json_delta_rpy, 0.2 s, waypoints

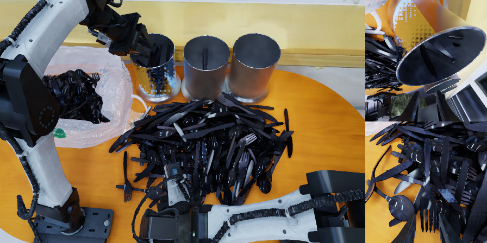R 82 61 38, 59 33 -74, 35 -93 -13, 32. L 417 150 204, 16 -52 -84, 93 -21 31, 24. Camera -67 0 729, 46 7 -88, 8 -100 -3

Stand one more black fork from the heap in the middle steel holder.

{"right": {"position": {"x": 0.0, "y": 0.0, "z": -6.0}, "rotation": {"roll": -1.1, "pitch": 0.0, "yaw": 0.0}, "grip": 0.19}, "left": {"position": {"x": -30.2, "y": 1.6, "z": 20.0}, "rotation": {"roll": 12.0, "pitch": -17.6, "yaw": -20.3}, "grip": 0.26}}
